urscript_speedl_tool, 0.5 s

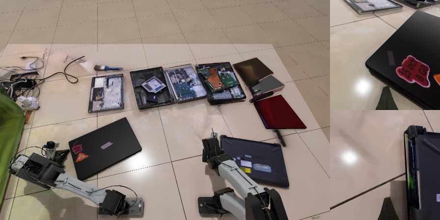R 258 897 344, 24 83 50, 97 -18 -17, 0. L -541 935 368, 51 43 75, 86 -15 -49, 0. Camera 948, 0 82 57, 100 0 0

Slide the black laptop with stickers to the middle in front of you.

speedl(in_tool([0.000, 0.000, 0.000, 0.00, 0.00, 0.00]), a=5) # right
rq_move(255) # right
speedl(in_tool([0.002, -0.001, 0.000, 0.00, 0.01, 0.01]), a=5) # left
rq_move(255) # left
